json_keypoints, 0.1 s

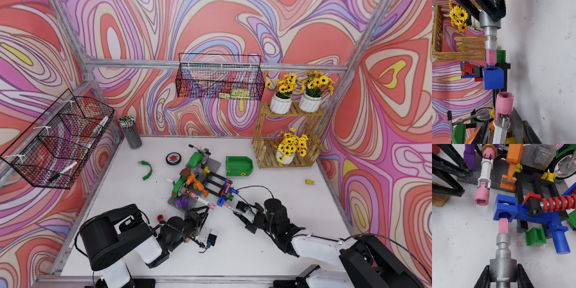R 256 -92 69, 53 70 -47, 84 -46 28, 24. L 254 40 66, 72 -64 -25, -23 12 -97, 30. Camera -90 15 818, 70 -1 -72, 0 -100 2
{"right": {"points": [191.6, -175.9, 125.7, 237.3, -82.0, 62.7, 274.3, -102.0, 74.8]}, "left": {"points": [167.6, 117.4, 95.7, 248.8, 43.3, 41.6, 260.0, 37.2, 89.6]}}

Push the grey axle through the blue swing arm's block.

{"right": {"points": [191.5, -176.0, 124.7, 247.1, -87.9, 64.2, 264.0, -97.2, 69.6]}, "left": {"points": [167.7, 117.6, 95.7, 248.5, 43.4, 40.8, 260.1, 37.0, 90.5]}}
